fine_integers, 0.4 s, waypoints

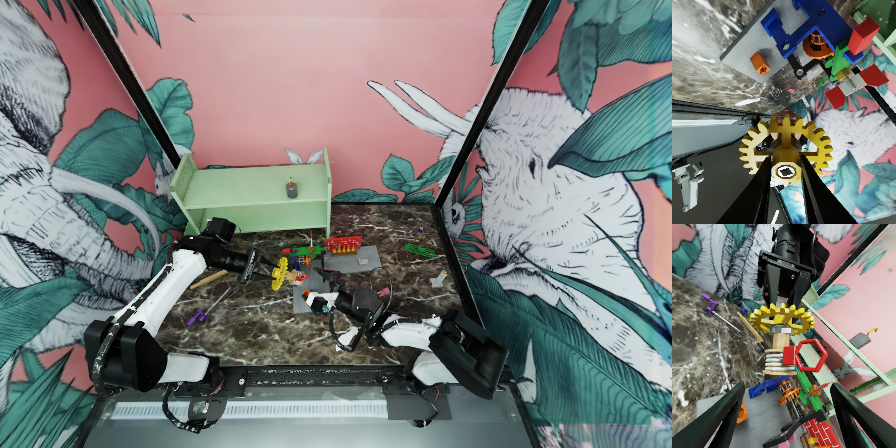R 229 10 192, 51 86 -2, 66 -38 66, 85. L 253 124 221, 3 -83 -56, 85 -27 45, 28. Camera -106 -46 891, 63 -2 -77, -1 -100 2
22925,1045,19216,-13460,-16089,-20305,8506,25344,12380,22115,19259,10986,-5478,2768

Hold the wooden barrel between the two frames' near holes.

22925,1045,19218,-13459,-16089,-20305,8548,25369,11946,22429,18867,10691,-5811,0
